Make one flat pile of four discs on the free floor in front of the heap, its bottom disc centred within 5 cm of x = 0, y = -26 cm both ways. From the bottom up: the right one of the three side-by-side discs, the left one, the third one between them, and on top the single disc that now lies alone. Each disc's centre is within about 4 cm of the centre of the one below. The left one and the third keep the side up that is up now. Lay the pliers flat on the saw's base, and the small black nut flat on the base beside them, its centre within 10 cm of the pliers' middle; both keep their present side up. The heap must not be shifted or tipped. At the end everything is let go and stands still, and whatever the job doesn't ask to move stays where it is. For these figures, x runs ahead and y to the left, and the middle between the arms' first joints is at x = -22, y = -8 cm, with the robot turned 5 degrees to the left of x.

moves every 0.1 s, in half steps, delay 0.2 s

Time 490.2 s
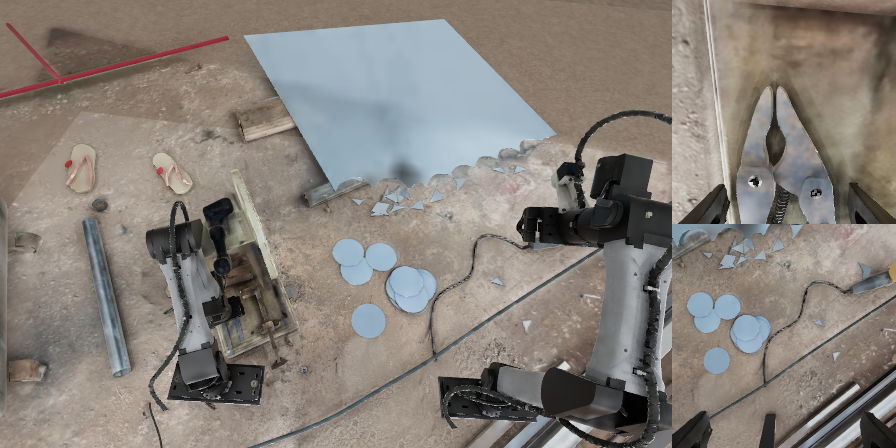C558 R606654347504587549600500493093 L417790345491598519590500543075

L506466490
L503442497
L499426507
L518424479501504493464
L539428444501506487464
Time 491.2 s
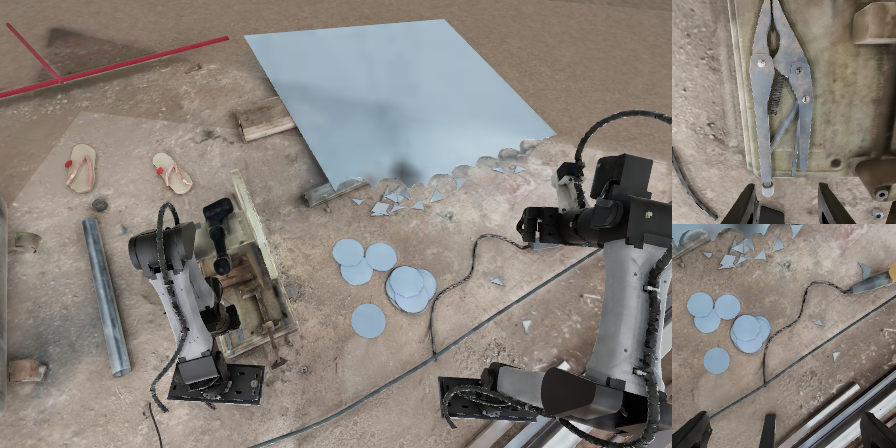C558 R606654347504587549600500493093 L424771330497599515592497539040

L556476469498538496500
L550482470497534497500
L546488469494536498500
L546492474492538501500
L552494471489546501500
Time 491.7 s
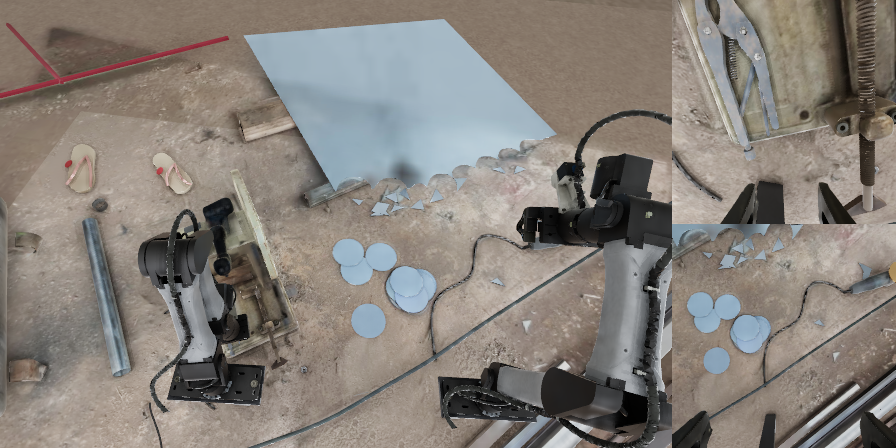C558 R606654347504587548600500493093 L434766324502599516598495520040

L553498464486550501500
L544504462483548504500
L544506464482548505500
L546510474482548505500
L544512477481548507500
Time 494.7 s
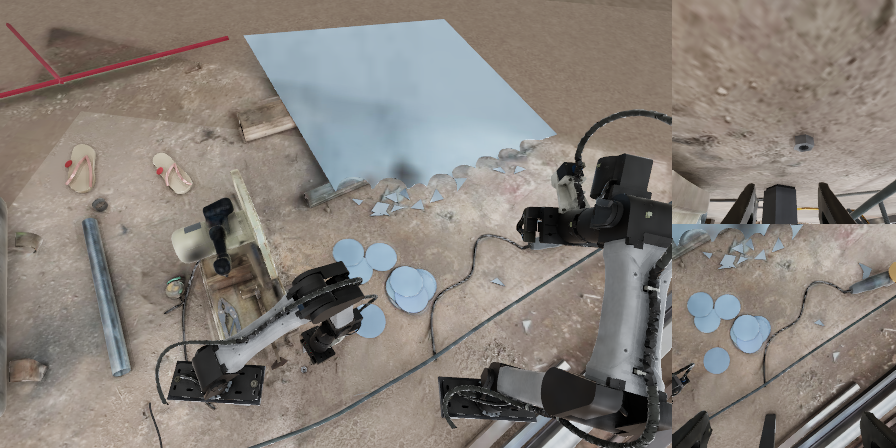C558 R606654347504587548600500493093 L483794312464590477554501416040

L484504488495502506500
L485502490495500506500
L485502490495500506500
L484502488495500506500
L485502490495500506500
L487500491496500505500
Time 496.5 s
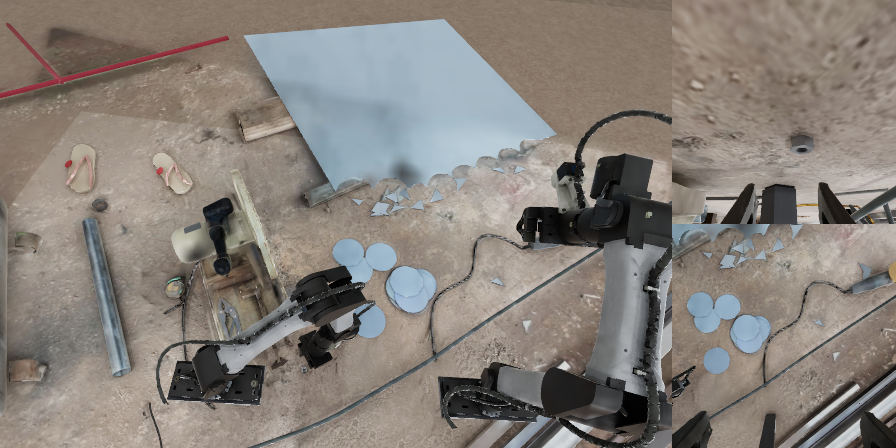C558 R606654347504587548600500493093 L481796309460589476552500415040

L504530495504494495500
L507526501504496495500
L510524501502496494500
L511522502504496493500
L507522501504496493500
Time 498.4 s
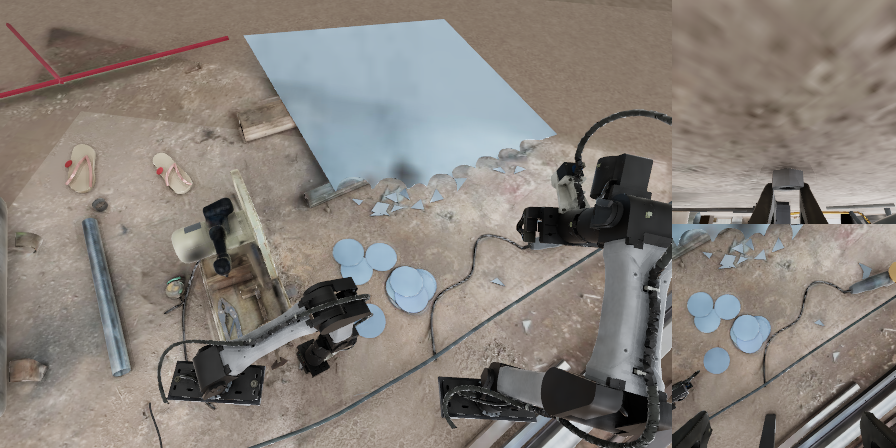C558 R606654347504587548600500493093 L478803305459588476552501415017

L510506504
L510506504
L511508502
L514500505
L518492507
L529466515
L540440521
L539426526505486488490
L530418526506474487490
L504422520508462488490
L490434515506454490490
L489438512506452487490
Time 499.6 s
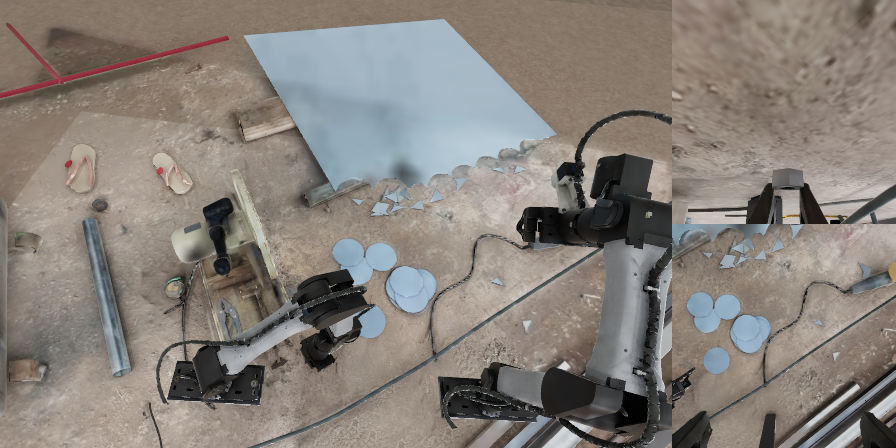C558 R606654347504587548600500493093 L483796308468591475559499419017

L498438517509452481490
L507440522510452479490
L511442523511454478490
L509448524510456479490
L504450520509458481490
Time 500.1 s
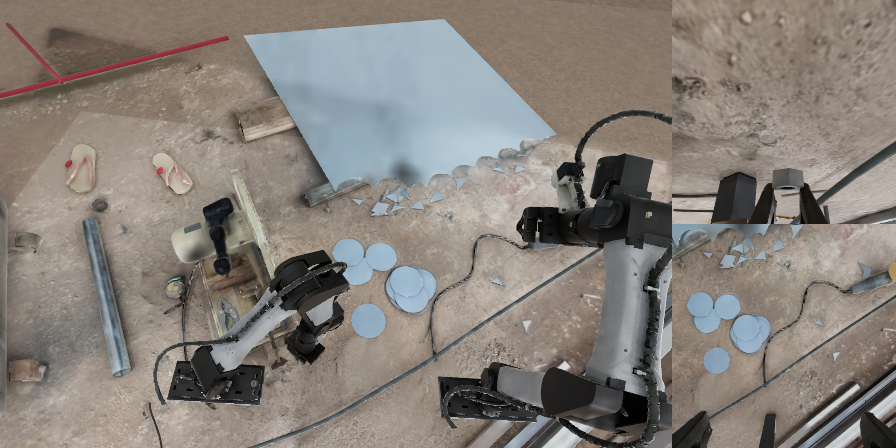C558 R606654347504587548600500493093 L478786309484594471581496441017

L500454518509458484490
L498458517509460484490
L495460517510460485490
L493460518509460487490
L490462518509460487490
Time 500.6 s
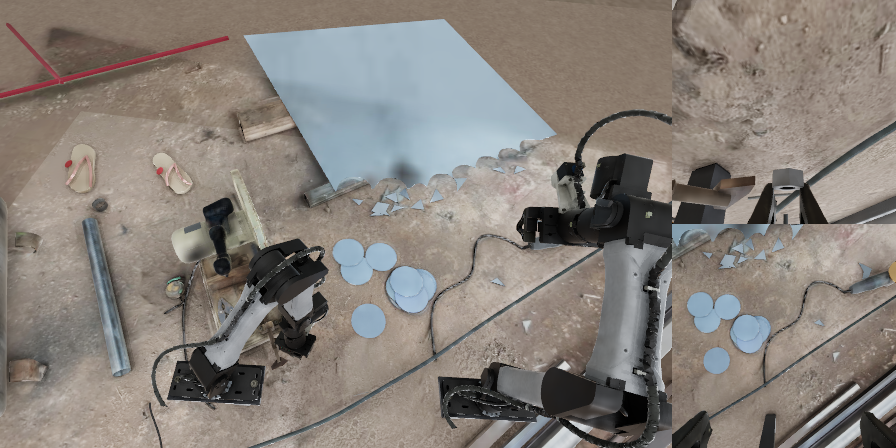C558 R606654347504587548600500493093 L476778310501596473593489465017

L489464519509458487490
L481468518509456489490
L477470517508454491490
L474470517508452491490
L473472519509450492490
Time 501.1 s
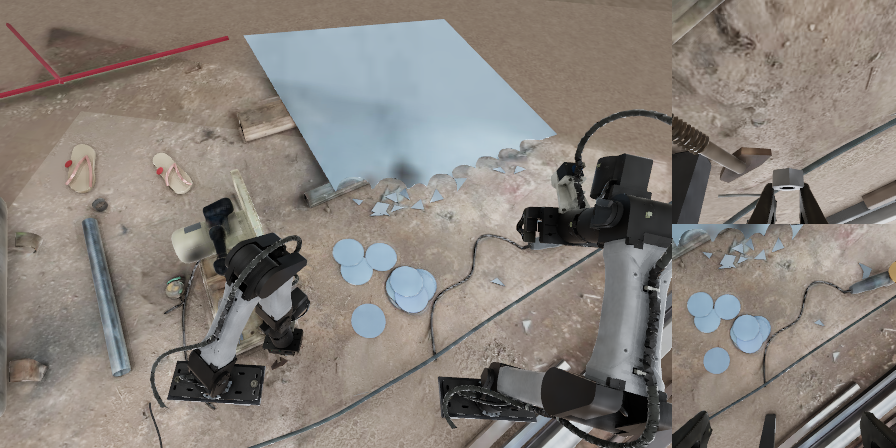C558 R606654347504587548600500493093 L470773311513597478598484492017

L472472520509450492490
L473476522511452494490
L475476523510452495490
L476478524510452495490
L473480527508452497490
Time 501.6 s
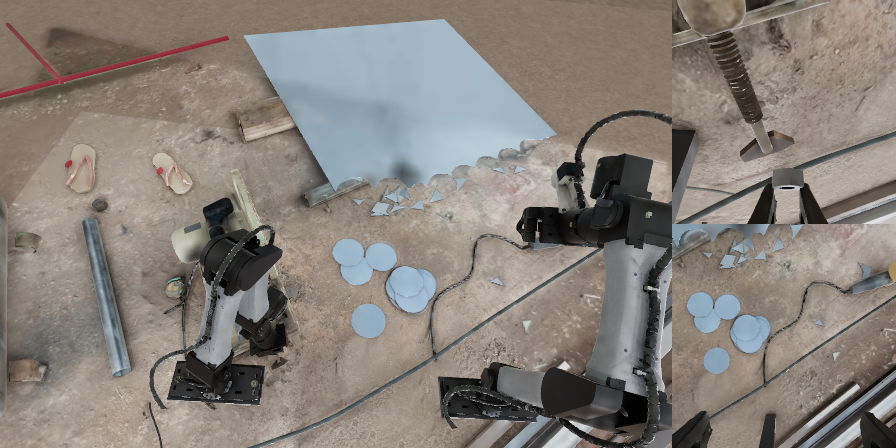C558 R606654347504587548600500493093 L463769312522596486595481524017

L470480525508450497490
L468482525507450498490
L469482523507450498490
L469486526507452498490
L468486525504452498490
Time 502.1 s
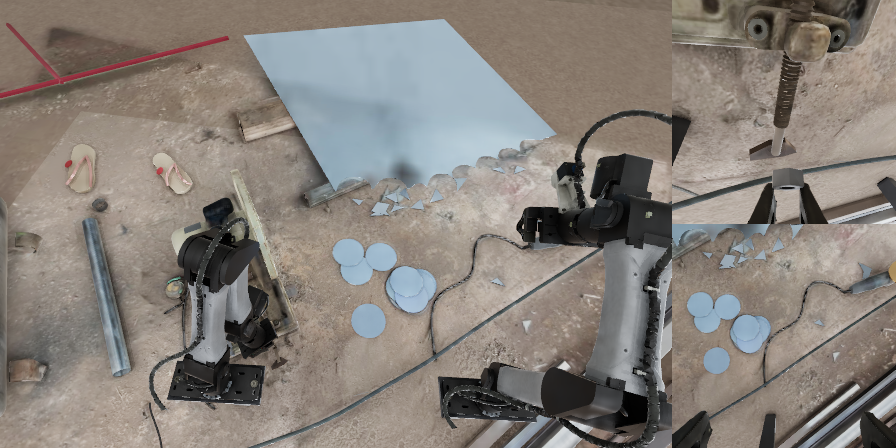C558 R606654347504587548600500493093 L456767314527596497581479554017

L468488528504450498490
L467490529504450498490
L468492528503452497490
L466494526500452497490
L466496524498452496490
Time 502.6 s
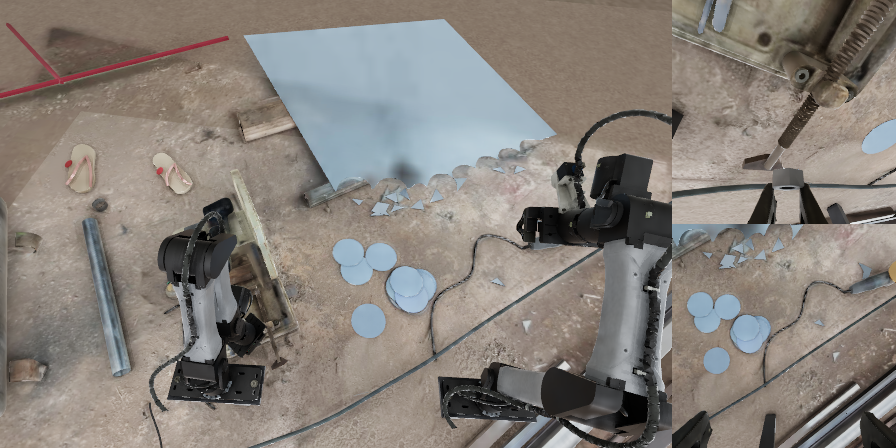C558 R606654347504587548600500493093 L450765319528596507558477578017

L467500522495452496490
L467504529495452496490
L467508529494452495490
L465514531491452492490
L467518532489452491490
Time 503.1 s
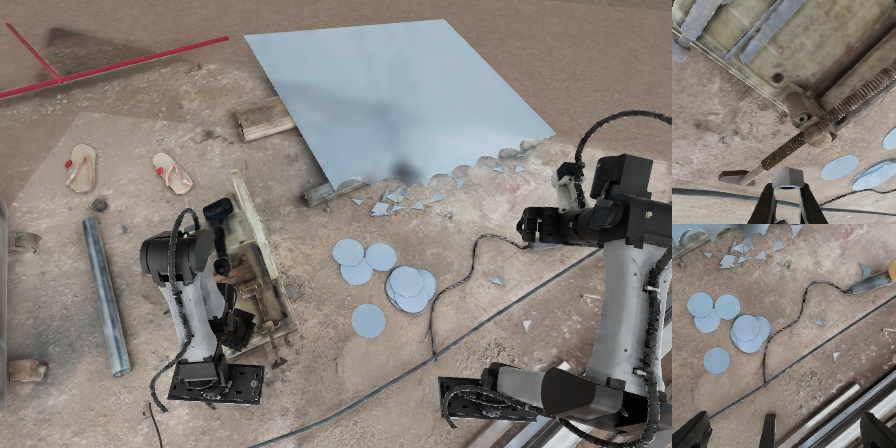C558 R606654347504587548600500493093 L444766324527595515529477593017

L468524533486452488490
L471528530482454487490
L473534527479454484490
L476538527476454482490
L483540522476456479490
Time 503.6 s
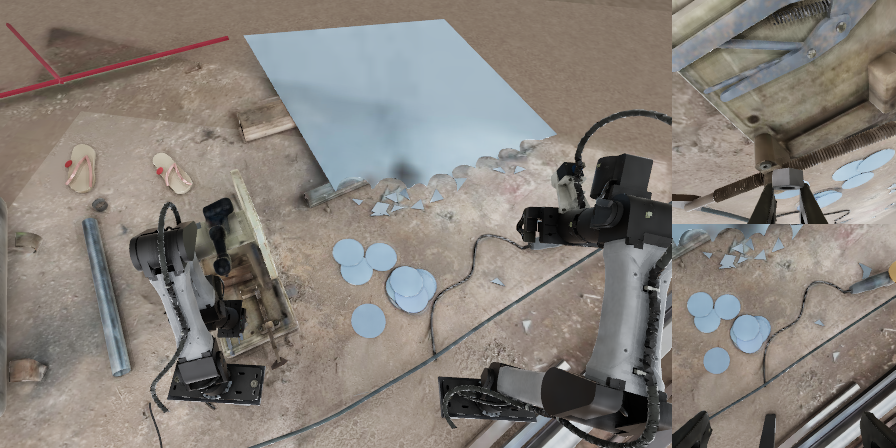C558 R606654347504587548600500493093 L436771334527594521497480598017

L486538519474458478490
L491536516476460476490
L497532513477464475490
L503520500480474480490
L511518488482482484490
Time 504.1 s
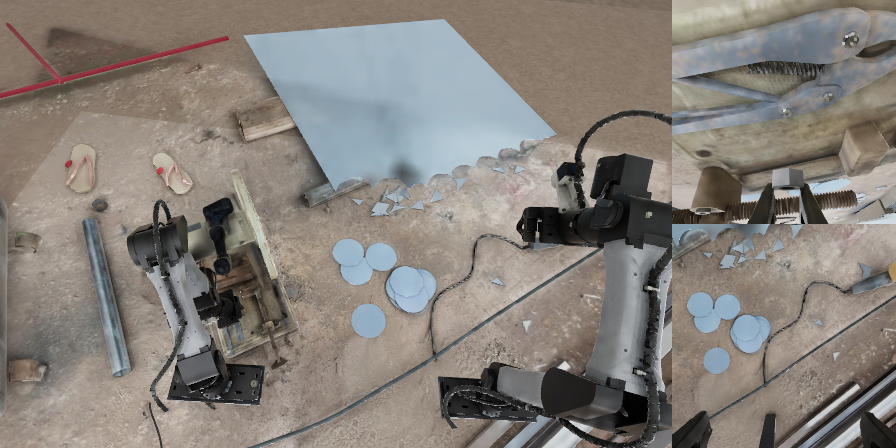C558 R606654347504587548600500493093 L431780344533592521469490594017

L514518483484488491490
L514524483485492492490
L510520485488494495490
L508514491491496495490
L510510495
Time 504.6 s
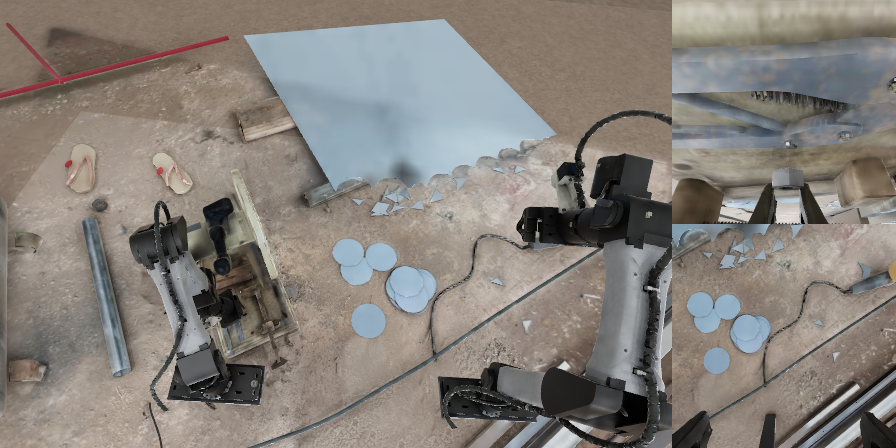C558 R606654347504587548600500493093 L431785345537591518458499591017

L511510496496502499490
L515512495
L514510493497504500490
L508506494
L504502495
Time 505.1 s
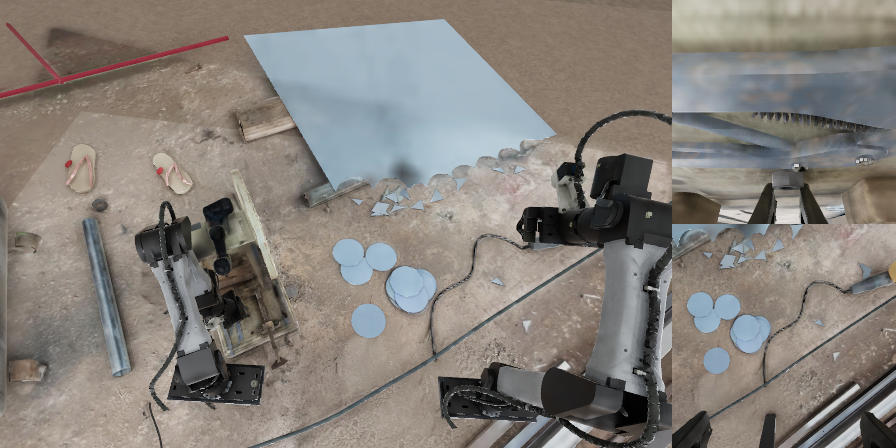C558 R606654347504587548600500493093 L433788345538591517457501590017

L502500494
L504500493
L504500493
L504498490
L504498490
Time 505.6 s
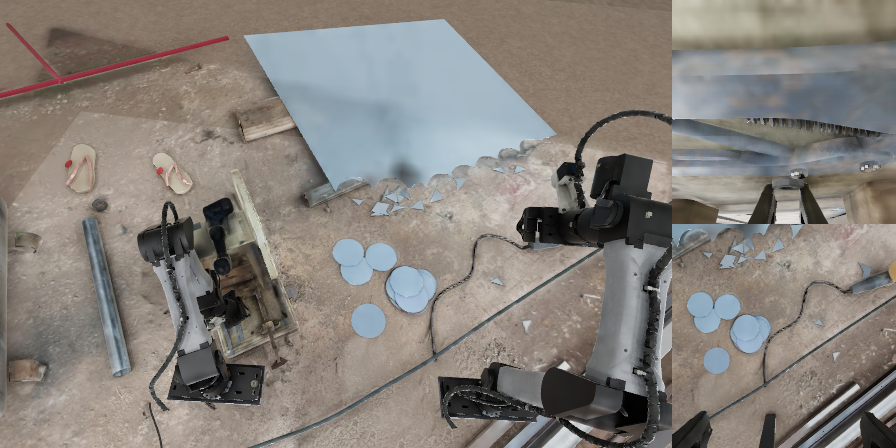C558 R606654347504587548600500493093 L433789345538591518457499590017

L502498491
L502498491
L500498494
hold
hold
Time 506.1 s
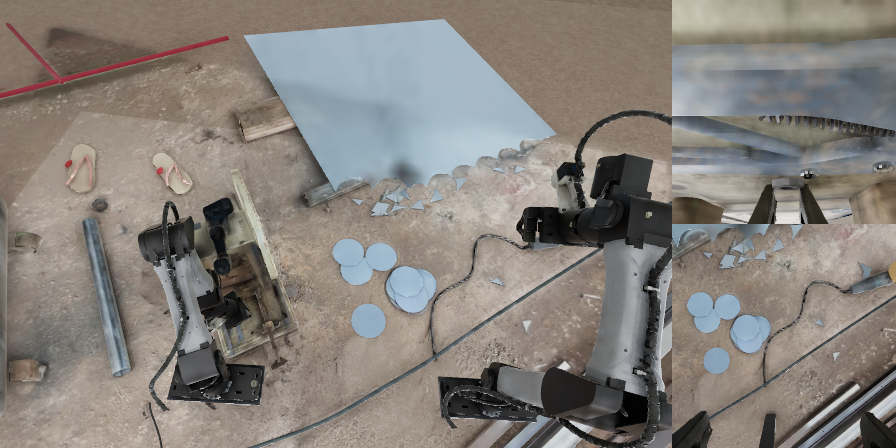C558 R606654347504587548600500493093 L434789344538591517458501591017

hold
L497498503
L497498503
L497498503
L497498503
L499498504
L499498504
L499498504
L499498504
L499498504
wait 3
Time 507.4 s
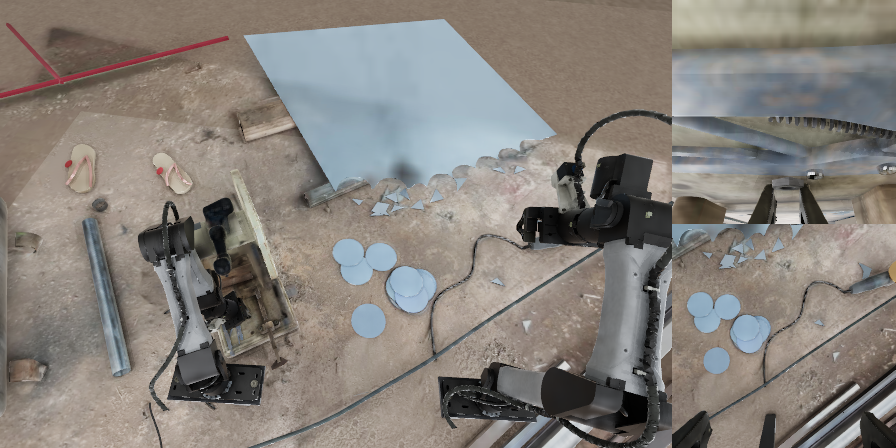C558 R606654347504587548600500493093 L434789344538591516458502591017

hold
R489526506492494503500 L500502500
R475554513484488510500 L500506500
R475552513484488510500 L500506500
R469562518482484511500 L500506500500500500515
R464564519484482512500 L500506500500500500515
R456576520481478515500 L501506498500500500513
R455582521478478516500 L497498497
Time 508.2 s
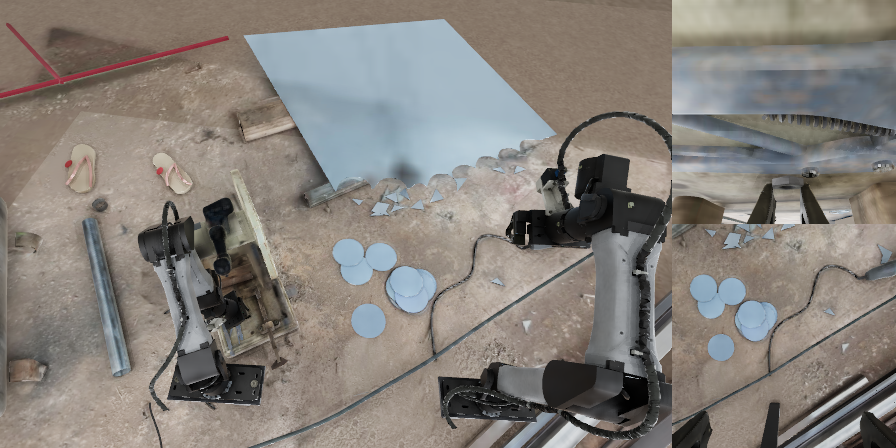C558 R603663348498592539600503497093 L434789344538591516458501591024

R453582523480478517500 L495490496
R452580522483478517500 L494482495
R463558515488482514500 L495482496
R461558514488482514500 L491480495
R458562514490482515500 L491478489
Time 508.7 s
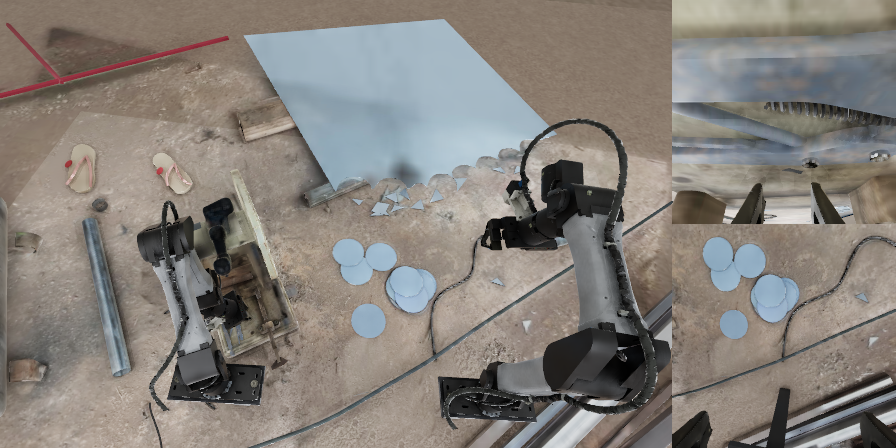C558 R596679351487596524599512507093 L434787344538591517458501591031

R451578513486480517500 L490474484
R460564510488484514500 L493480486
R461562511491484513500 L496480480499508504500
R458562511494484513500 L499480470501516508500
R451576510490480515500 L500474460502522513500
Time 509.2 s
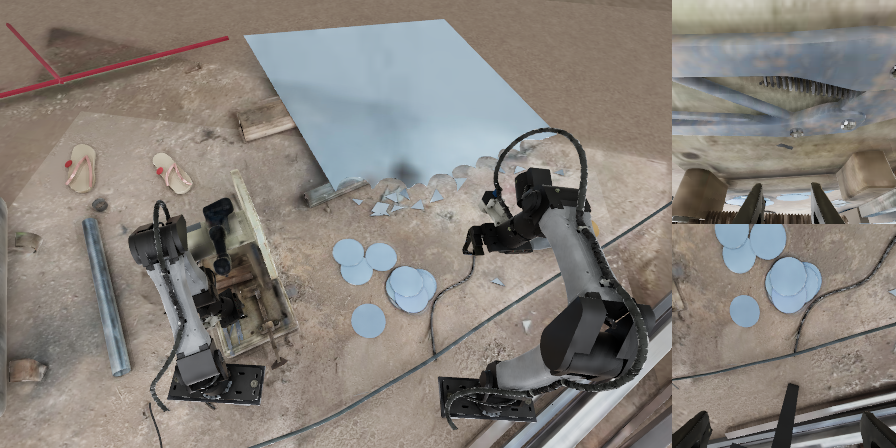C558 R590692354479597513597519514093 L432783344537591518458499591031

R459564507491484513500 L498480475502518513500
R459564507492484515500 L497480479507520514500
R458564506495484514500 L499478480508524515500
R449576506492482515500 L502474473510528516500
R458564503494484513500 L502480483509524514500
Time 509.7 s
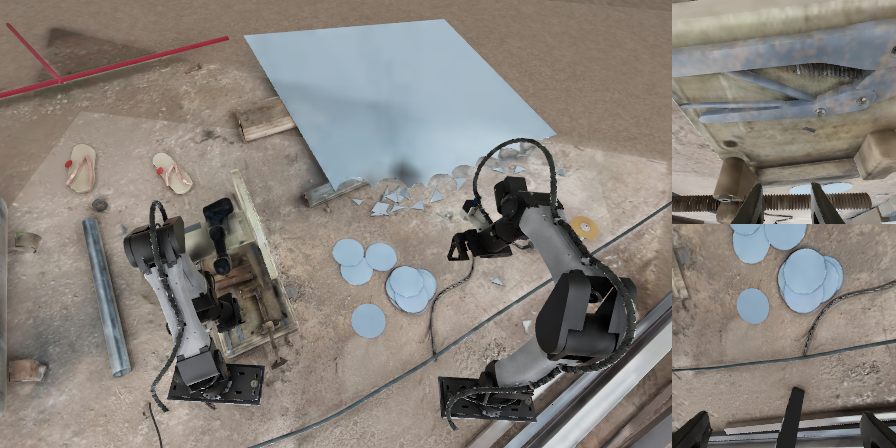C558 R584704356473596506594526521093 L432778338533593516467496594031

R459564504497484513500 L502482486509526514500
R456564504498484514500 L505480483511528515500
R449576503497482516500 L510474477511532515500
R457562500497486513500 L507480482511526512500
R457564500499486513500 L508484485509526511500
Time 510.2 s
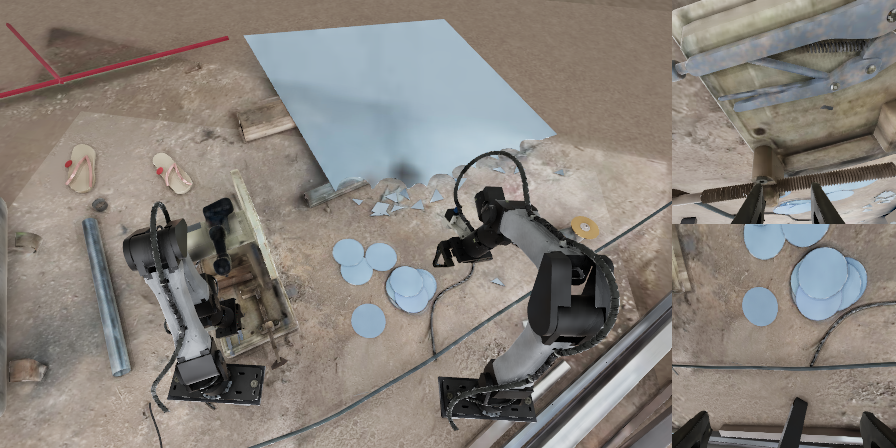C558 R577718357467595501591531528093 L434773332529595515483490598031

R456564502501484514500 L509484487509528511500
R449578501502482515500 L514480481509532511500
R457564497499484513500 L510486485509526508500
R457562497504484514500 L510488485509526508500
R455562503507484514500 L513490485509530508500
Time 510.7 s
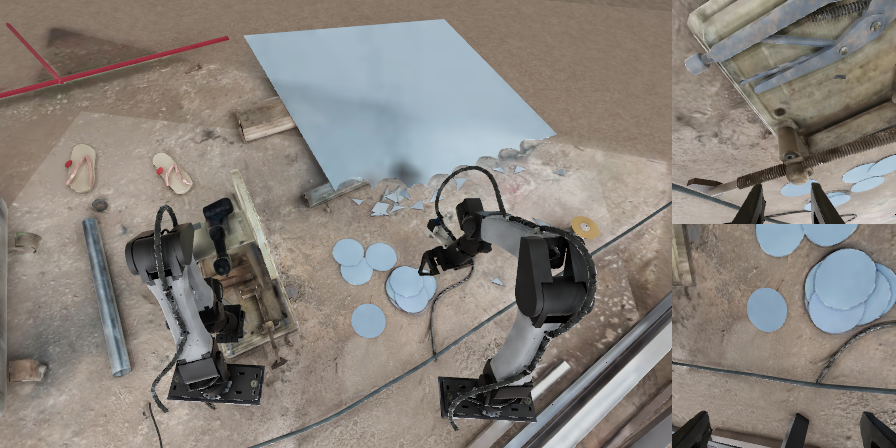C558 R570732358463593497587536535093 L437768327526595514501485599031

R449578498507482517500 L517486483509534508500
R458564493504484514500 L511490491508526507500
R457564494507484514500 L512492492508526507500
R455562500511484515500 L515494489506528505500
R447576496512480516500 L520492483506534505500
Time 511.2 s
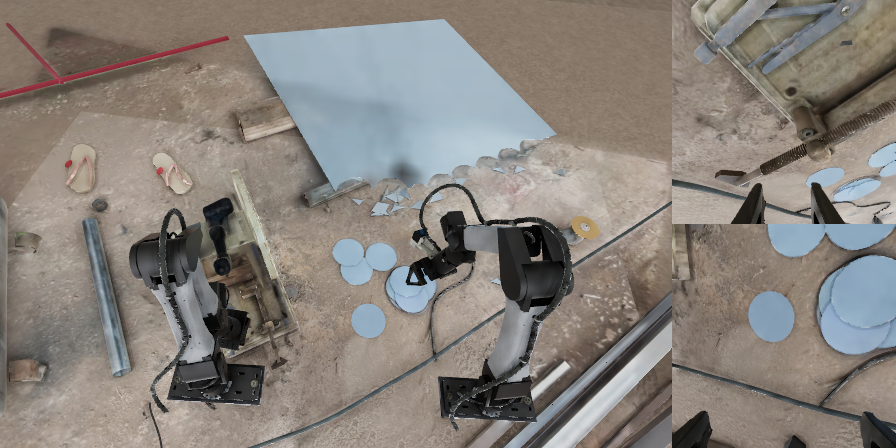C558 R564745358459591497581539543093 L441766323526596513518482597031

R457562492507484514500 L512494489505526504500
R458562493509484514500 L514496491505526504500
R454562497517482514500 L515498489505530504500
R449574495518480516500 L520498483503534505500
R457560489512482513500 L514498491503526503500
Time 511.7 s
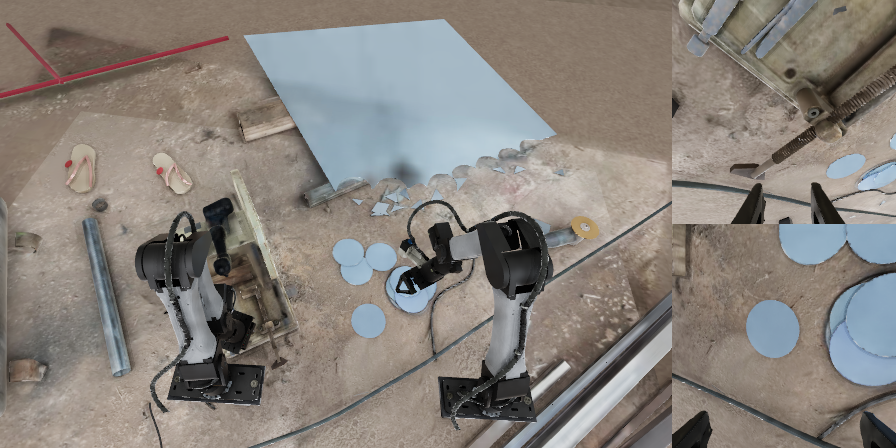C558 R557758358455589499576539552093 L444764320526596511535480592031

R457558492515482513500 L515498492503526503500
R454558497522480514500 L516500490503530503500
R451568495522480514500 L522500484502534501500
R449576485525476514500 L523500477499538502500
R448576486529476515500 L524500473499540502500
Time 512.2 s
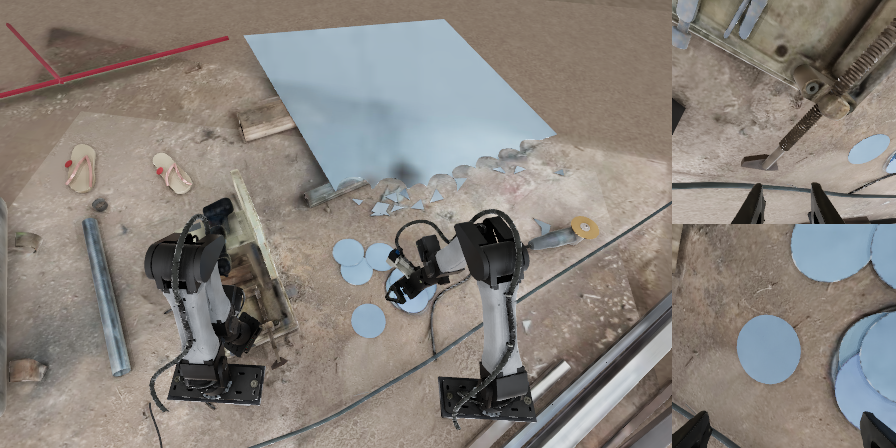C558 R550771358450587503568536564093 L448764318527596508552479583031

R453562493529478515500 L522500474497536500500
R451560495532478515500 L524504476497540500500
R449560495537476516500 L527506476496542499500
R457546497531480514500 L523506483497536500500
R459540496531482514500 L524506481496538499500
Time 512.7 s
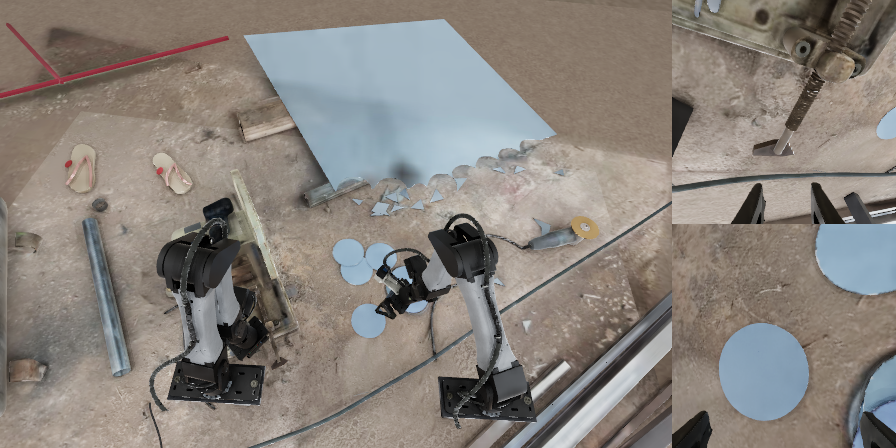C558 R543787354446584510558529576093 L453764314527596501571479567031

R459532504533482513500 L528508474493542499500
R467520508526486512500 L533512468491550498500
R477510502516490509500 L536514465490554499500
R486498504510494506500 L533516462490554499500
R490496502506494505500 L534514464491554498500
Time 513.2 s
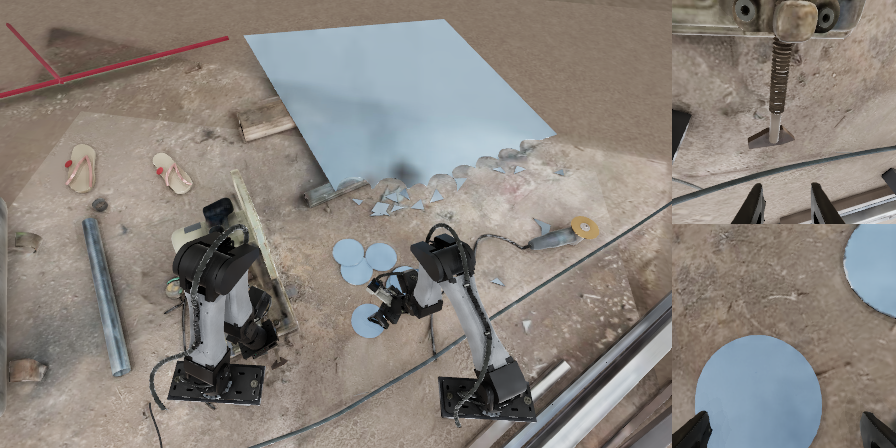C558 R537796353441579517550519585093 L459765312527596493587479544031

R493500496502494504500 L533516462490552499500
R494502492500494503500 L532516464490552499500
R495502490 L532518464492554501500
R496504489 L531518461492554501500
R498504490 L530520460492554501500
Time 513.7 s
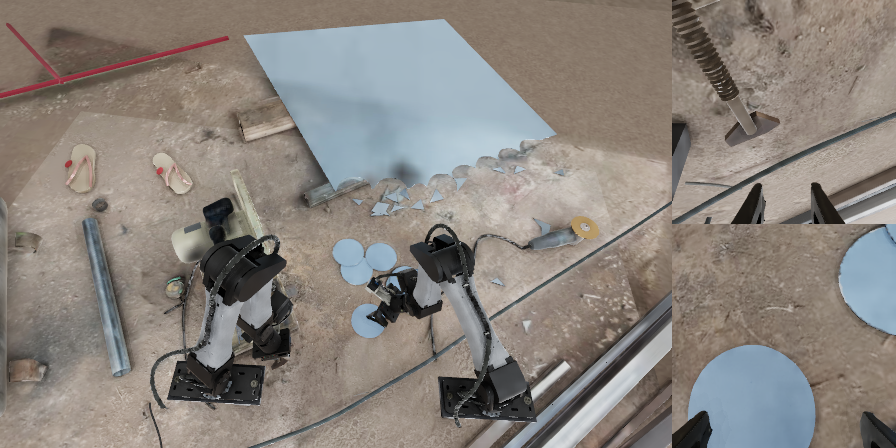C558 R536795355439577520548516586093 L468767308523596483597479511031

R499502492 L530520460493554499500
R498500496 L529522461494552500500
L530522460494554500500
L530522460496554502500
L527524460496554502500
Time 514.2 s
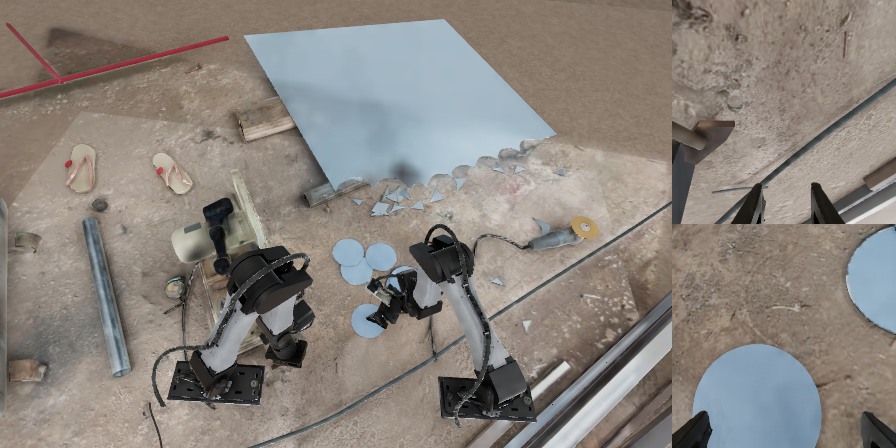C558 R536795354438577518547517587093 L476770302516595475594477476031

L527524460497554503500
L524526460499554504500
L524528460502554504500
L523530462503552503500
L522532463505552504500
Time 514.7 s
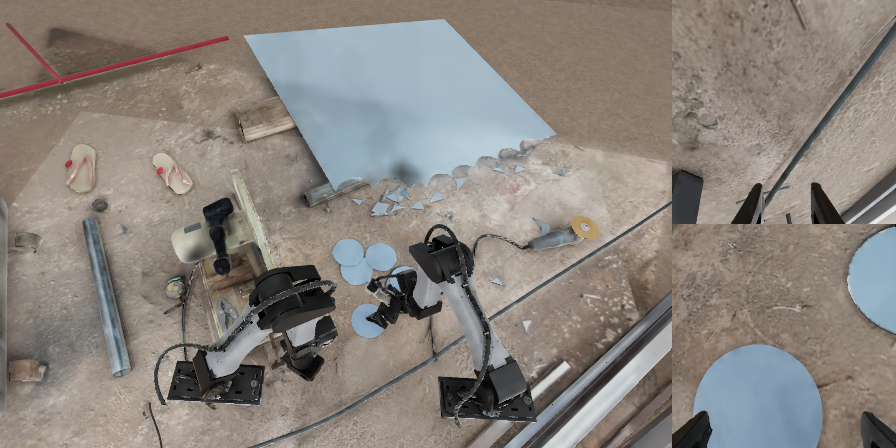C558 R536795354438577518546517587093 L486774296509595472579476444031

L522532466507552504500
L525532466509554502500
L525532466510554504500
L525534466511552502500
L523534467513552503500
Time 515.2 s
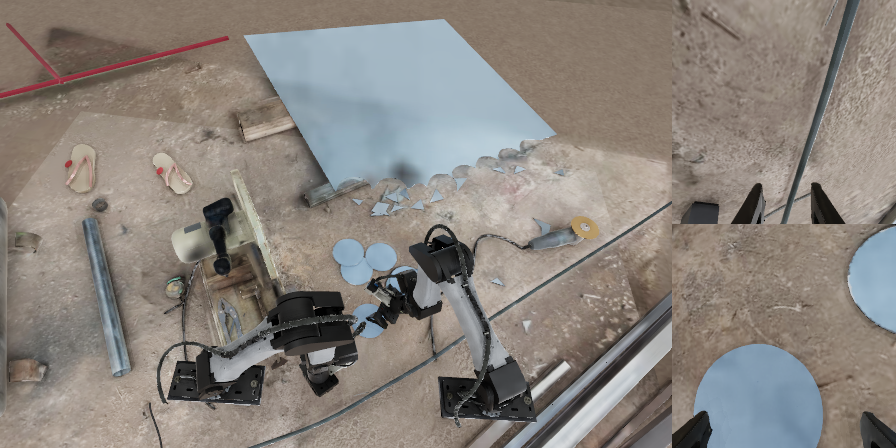C558 R536795353438577518546517587093 L495778288502597475555478419031

L523536467514552502500
L523536467516552503500
L525536469517552502500
L524536470518550500500
L510530482516536503500
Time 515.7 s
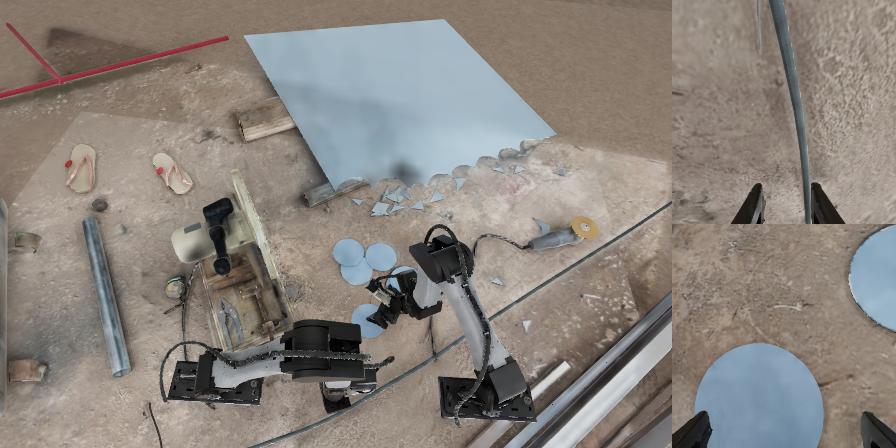C558 R536795353438577518546517587093 L504783280498598483523484404031

L505528488516530503500
L502526491513528503500
L505526491513526503500
L506526490511524502500
L497522495509516505500
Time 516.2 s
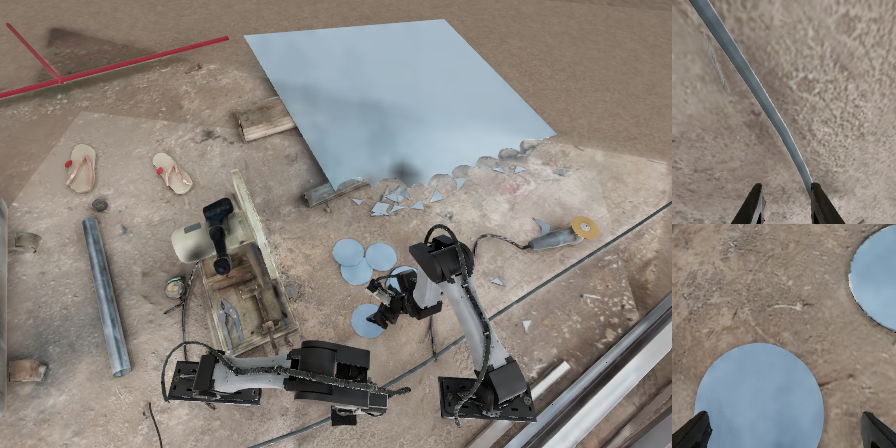C558 R536795353439577518546517587093 L510786275498600492501492400031

L494520498507514504500
L494520498507512504500
L498522496507514504500
L502524491509516502500
L501522493509516502500
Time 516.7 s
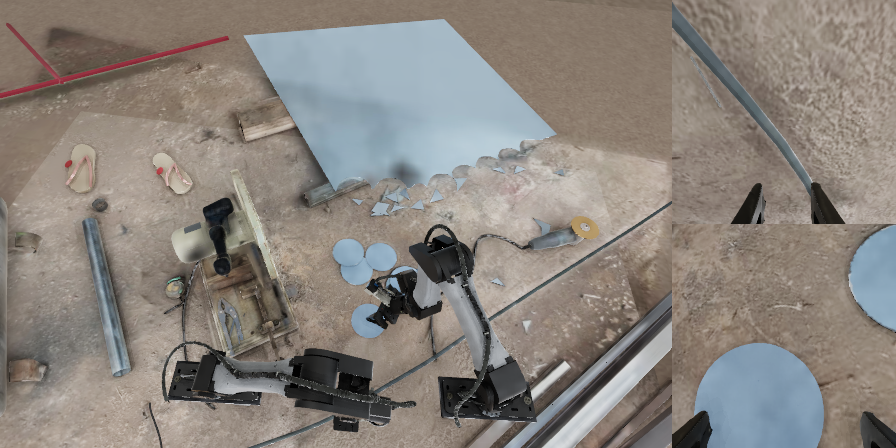C558 R536795353439577518546517587093 L512787273499600496491496401031

L495520496507512504500
L492518501506508505500
L490518505503504505500
L488518505503502505500
L488518505503502505500
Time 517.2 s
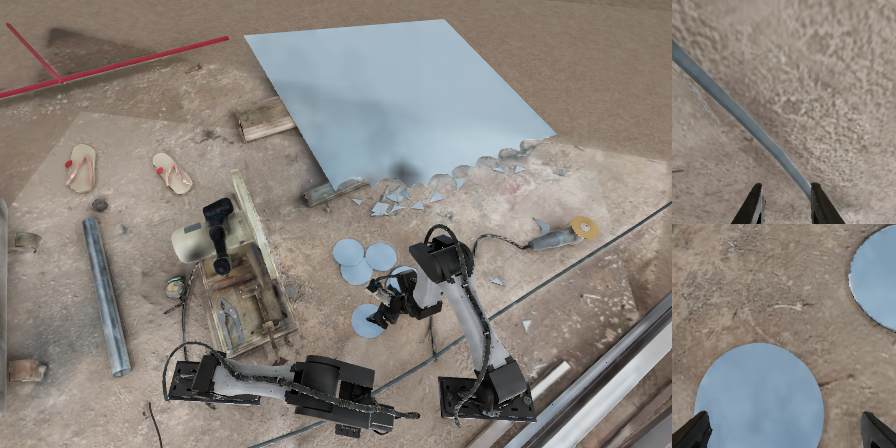C558 R536795353439577518546517587093 L514788271500600499484499401031

L488518505503502505500
L489514504
L493508502
hold
hold
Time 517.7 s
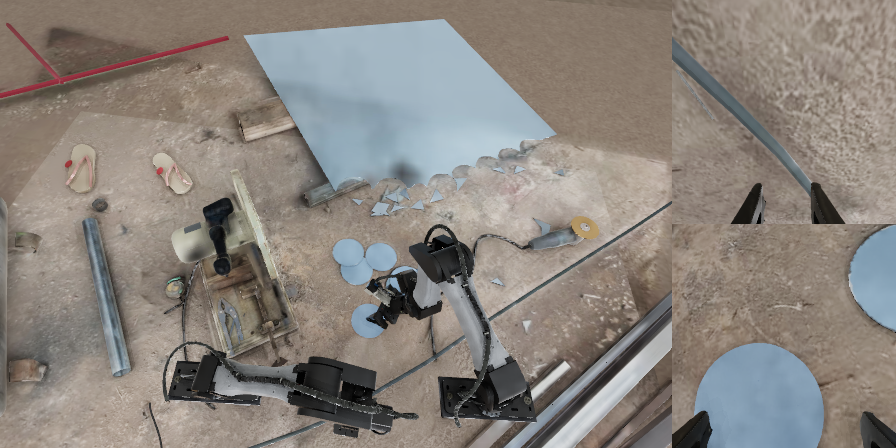C558 R536795353439577518546517587093 L512790272497600500483500401031

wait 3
R498516493500502500500
R496530486500504500500
R496540486
R499546486
R502538494
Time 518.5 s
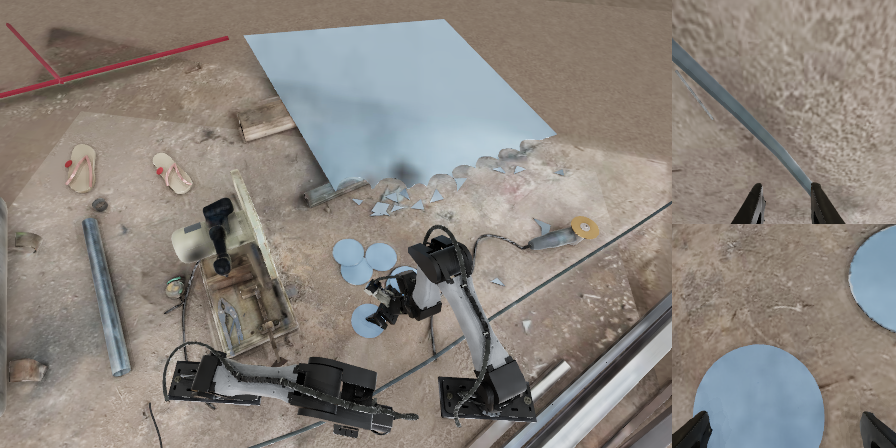C558 R535796353439577518547517587093 L512790272497600500483500401031

R500530503
R500524503
R501524498
R505522491
R508522488497502497500
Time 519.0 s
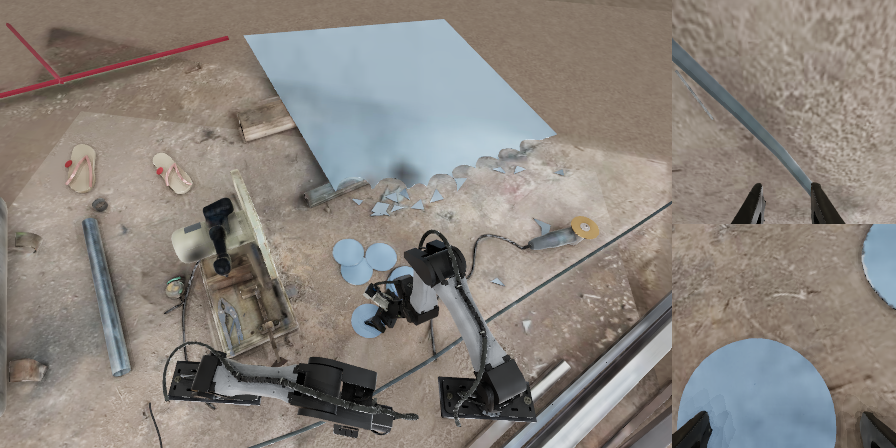C558 R535802352439577519547517587093 L512790272497600500483500401031

R507520480494504498500
R505520473493504496500
R505522464491504498500
R503522457490502496500
R501522453490502496500
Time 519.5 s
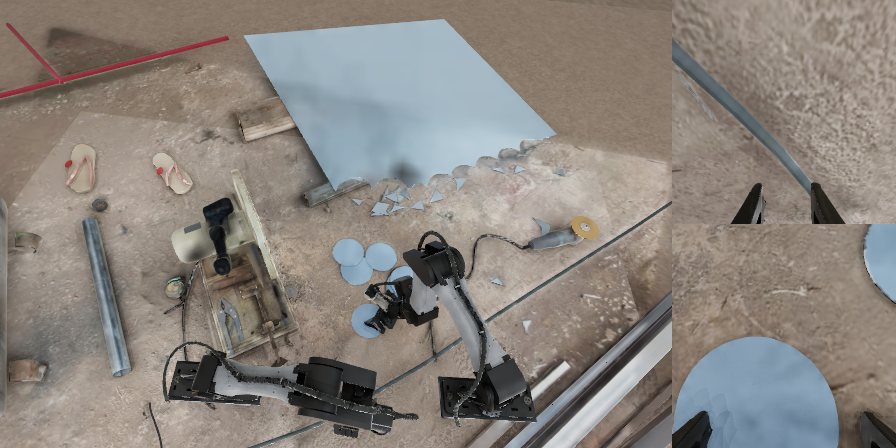C558 R535802352439577519548517586093 L512790272497600500483500401031

R498522448490502496500
R496522446491502498500
R495522448491504498500
R495522448491504498500
R496520446491502498500
